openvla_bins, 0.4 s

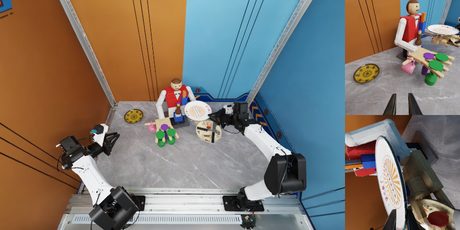R 225 8 844, -66 -13 74, 39 78 48, 15. L -279 100 701, 55 -46 70, 82 44 -36, 17. Camera 885, -1 -64 -77

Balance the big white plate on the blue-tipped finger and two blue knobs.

128 129 127 128 127 128 38 128 128 128 128 128 128 43
